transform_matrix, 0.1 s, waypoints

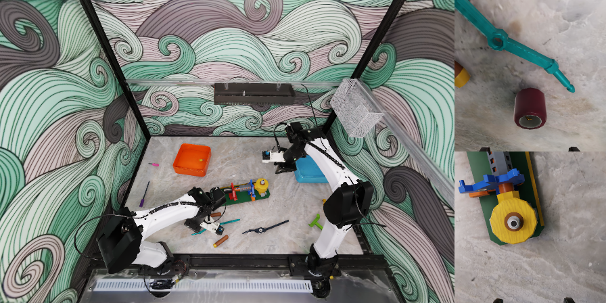R 355 -172 198, 10 32 -94, 99 -2 10, 42. L 154 187 77, 13 23 -96, -90 43 -2, 53. Camera -135 54 887, 65 0 -76, 1 -100 1
right matrix: -0.017 0.994 0.104 0.355 0.946 -0.017 0.324 -0.172 0.324 0.104 -0.940 0.198; gripper: 0.042
left matrix: -0.412 -0.902 0.127 0.154 -0.872 0.431 0.232 0.187 -0.264 -0.015 -0.964 0.077; gripper: 0.053

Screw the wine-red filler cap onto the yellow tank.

right matrix: -0.021 0.994 0.104 0.355 0.945 -0.014 0.327 -0.172 0.326 0.105 -0.939 0.198
left matrix: -0.412 -0.903 0.121 0.152 -0.871 0.429 0.240 0.190 -0.269 -0.006 -0.963 0.075
